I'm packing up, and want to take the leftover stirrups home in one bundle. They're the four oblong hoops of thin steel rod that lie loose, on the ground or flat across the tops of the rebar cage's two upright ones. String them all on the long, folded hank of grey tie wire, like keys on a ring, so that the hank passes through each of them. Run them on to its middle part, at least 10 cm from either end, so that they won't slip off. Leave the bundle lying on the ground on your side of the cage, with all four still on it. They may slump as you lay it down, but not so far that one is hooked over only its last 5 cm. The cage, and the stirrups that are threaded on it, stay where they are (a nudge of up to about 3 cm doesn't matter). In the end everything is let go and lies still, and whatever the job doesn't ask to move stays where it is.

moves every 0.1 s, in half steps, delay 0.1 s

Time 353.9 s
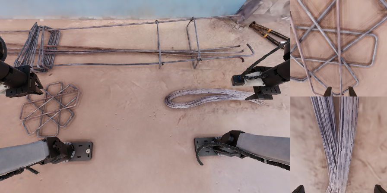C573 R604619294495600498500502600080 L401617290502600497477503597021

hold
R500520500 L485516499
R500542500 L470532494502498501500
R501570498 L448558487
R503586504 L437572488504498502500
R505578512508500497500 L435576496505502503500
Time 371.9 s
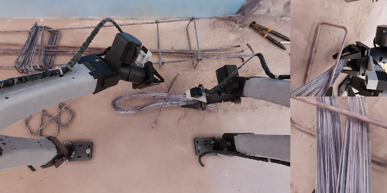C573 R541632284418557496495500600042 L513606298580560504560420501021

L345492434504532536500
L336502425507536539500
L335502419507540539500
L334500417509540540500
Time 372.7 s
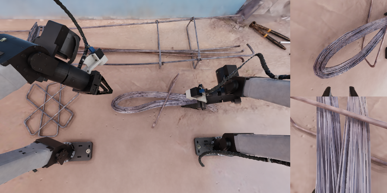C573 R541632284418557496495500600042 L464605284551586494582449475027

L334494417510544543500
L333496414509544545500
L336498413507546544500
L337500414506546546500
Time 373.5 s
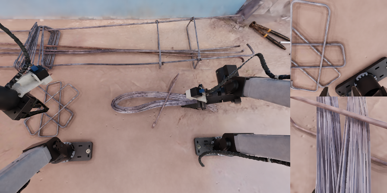C573 R541632284418557496495500600042 L412605268510599500584491447032

L412558443498540526500
L453572465499534515500
L474566485500524509500
L487538498504516506500
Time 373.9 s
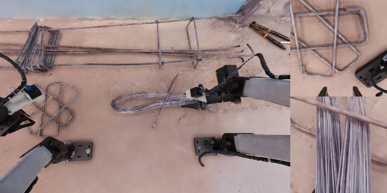C573 R541632284418557496495500600042 L402615261502600497576497435032

L493516501504508506500
hold
L503500495
L507500490
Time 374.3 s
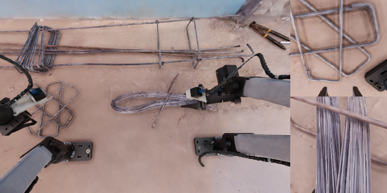C573 R541632284418557496495500600042 L400617262498600499573501432032

L510500489
L510500489
L510500489
L507502490
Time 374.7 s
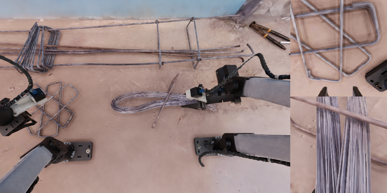C573 R541632284418557496495500600042 L400617262498600500573501432032

L506502492
L504500496
hold
hold
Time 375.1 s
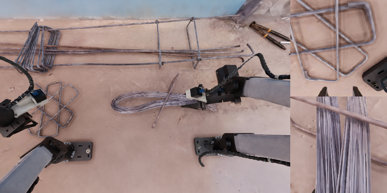C573 R541632284418557496495500600042 L401617261499600498573500432032

hold
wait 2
L496526504500498500494
L493554505500500500494
L492574507502500501491
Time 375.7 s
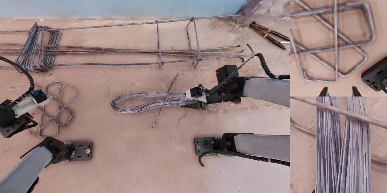C573 R541632284418557496495500600042 L402620260500600497574498432027

L487574513504502502494
L481558520507502504500
L478544522508500506500
L481538520508502506500
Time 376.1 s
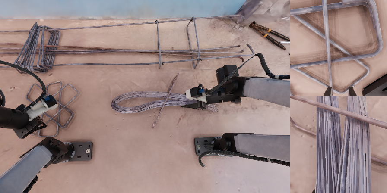C573 R541632284418557496495500600042 L402630259501600495574496433022

L485536517507502504500
L488534514505502503500
L489532513
L490530511505502503500
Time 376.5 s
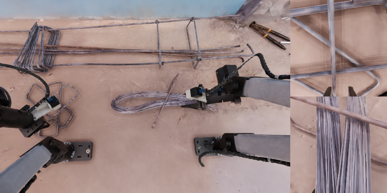C573 R541632284418557496495500600042 L401636260500600496574497433022

L492528512
L492520512
L492512512
L493506510
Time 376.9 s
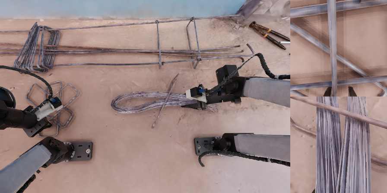C573 R541632284418557496495500600042 L401639260500600497574499433022

L495504506
L496504504
L498504504
L499504502
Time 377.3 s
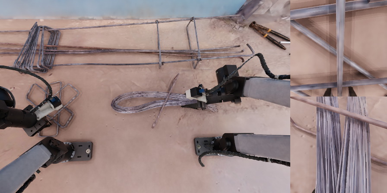C573 R541632284418557496495500600042 L400639261499600498574500432022

hold
hold
hold
hold
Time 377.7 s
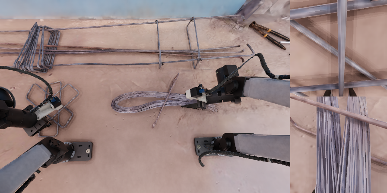C573 R541632284418557496495500600042 L400639261499600498573500432022

L502500501500500500479
L502500501500500500479
L502500501500500500494
hold
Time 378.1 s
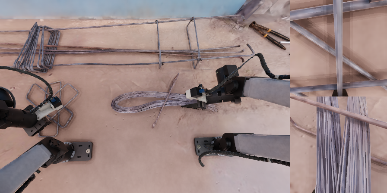C573 R541632284418557496495500600042 L400639261499600498573500432005

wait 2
L500474500
L500450500
L504414502498498499497
L504388506501496498497
L533382510496488489497
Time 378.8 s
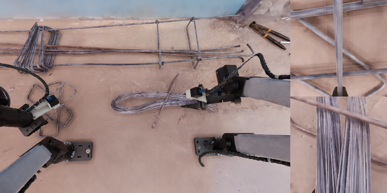C573 R541632284418557496495500600042 L399630263498600499573501432005

L563386507490480479497
L600400510485470468497
L619408513481458462497
L629416515478448455497
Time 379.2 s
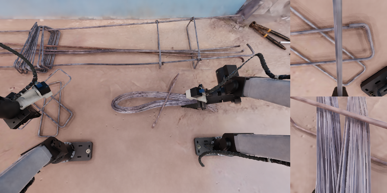C573 R541632284418557496495500600042 L409614268508600497577493437005

L631416519476442454497
L636430515475436452497
L642442511476432450497
L640484494473430446497
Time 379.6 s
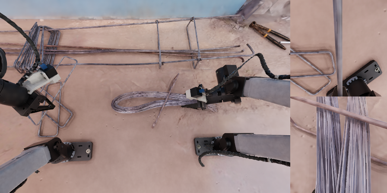C573 R541632284418557496495500600042 L429605272529595492585470457005

L635516485474430445497
L618554474479434449497
L606568477485440454497
L581556496495450462497
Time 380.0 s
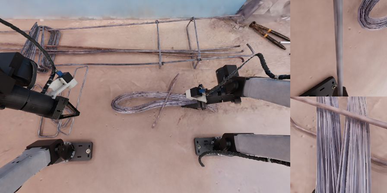C573 R541632284418557496495500600042 L448614264552585489584447490005

L563540512500458469497
L542512528506472479497
L525496530508482484497
L514486530510490489497
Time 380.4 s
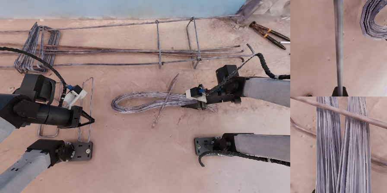C573 R541632284418557496495500600042 L455621263562579496579439505005

L508488520508494493497
L507492513507498495497
L506492510506500496497
L504494506
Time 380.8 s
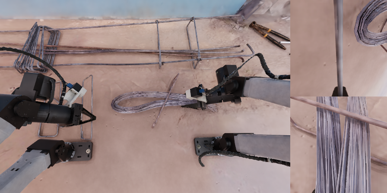C573 R541632284418557496495500600042 L455620264563577499577437506005

L502494505
L501496503
hold
hold
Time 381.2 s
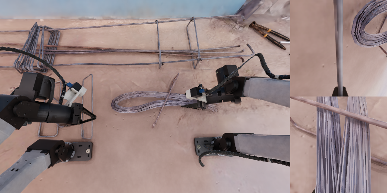C573 R541632284418557496495500600042 L456619265564577500577436505005

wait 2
L521498502501500485497
L541498503501500471497
L562498502501500458497
L571498502501500449497
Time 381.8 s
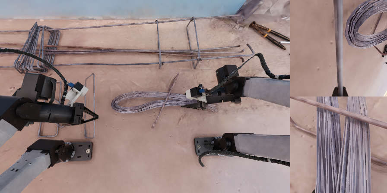C573 R541632284418557496495500600042 L460620264571570499570429505005

L576492509504498453497
L577486516505496460497
L581482521505496471497
L581480525505494480497
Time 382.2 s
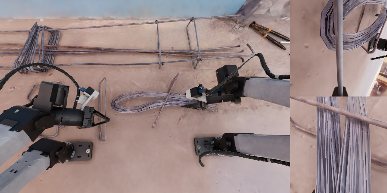C573 R541632284418557496495500600042 L469621263582558498558418504005

L584482529504490488497
L582486537503486495497
L588488542504484502497
L595486548506482505497
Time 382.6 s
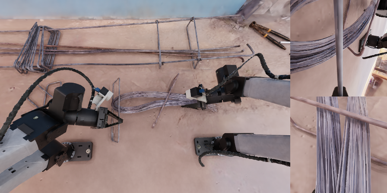C573 R541632284418557496495500600042 L484620261584554493554416503005

L601476553509482504497
L608462561514480503497
L610458562516480499497
L610466557514482498497
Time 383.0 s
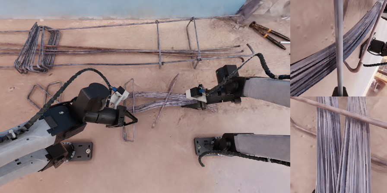C573 R541632284418557496495500600042 L499620263580560493560420504004

L601476553513482497497
L595482548511484496497
L584488542510484494497
L577490539511486492497
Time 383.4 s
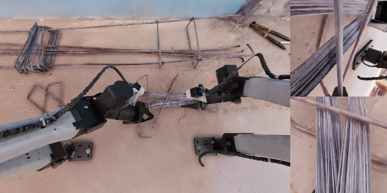C573 R541632284418557496495500600042 L513620266579562495562421505004

L570492535511488492497
L568492534511488492497
L551486532511490492497
L534486530511490492497
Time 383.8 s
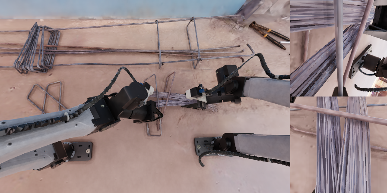C573 R541632284418557496495500600042 L521621268579561496562421505004

L520486528510490494514
L516486526510490494513
L517486524510492494511
L515486523508492493500
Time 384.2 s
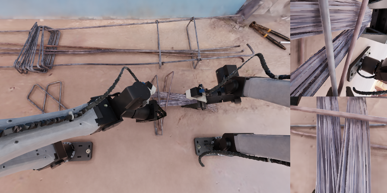C573 R541632284418557496495500600042 L522621269580560498561421505016

L513492518506494496500
L508496511504496497500
L505498507
hold
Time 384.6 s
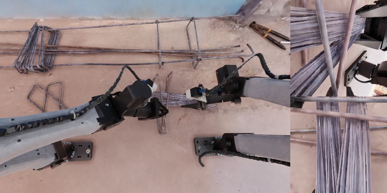C573 R541632284418557496495500600042 L523620271581559502559419504017

hold
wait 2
L483482498
L468464497
L442440495
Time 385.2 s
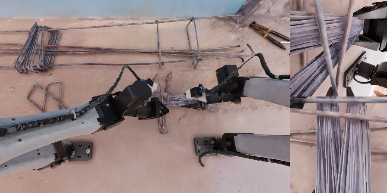C573 R541632284418557496495500600042 L523619271581559502559419504017

L422420495499500502500
L395432494495494511505
L375460491487490522505
L350498492477482538500
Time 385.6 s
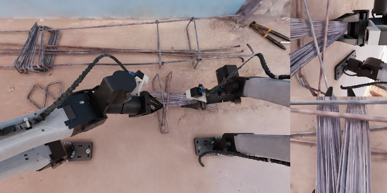C573 R541632284418557496495500600042 L511603274582556508556417505021

L333522494470476546500
L321536491467472553500
L317540486464470554500
L315538481462470553505
